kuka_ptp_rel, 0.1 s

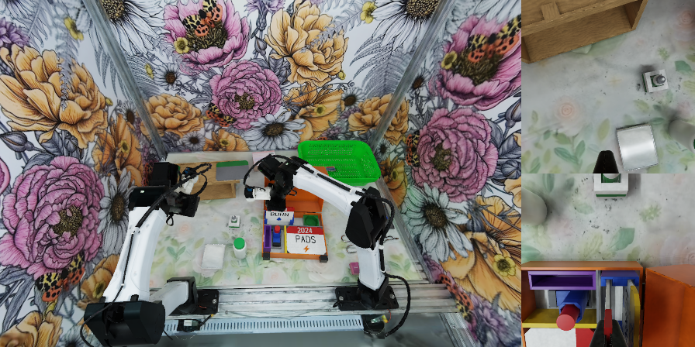R joints 43 116 107 -70 -10 -42, 290 18 149, 1 25 -97, 100 -7 -1, 4. L joints 1 63 69 -68 8 15, 253 291 236, 46 -12 -88, -25 -97 0, 0. Camera -155 65 881, 65 -2 -76, -2 -100 0

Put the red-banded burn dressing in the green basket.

R: PTP_REL {A1 -0.10, A2 -0.04, A3 -0.01, A4 -0.05, A5 -0.02, A6 -0.10}
R: GRIP(0.0)
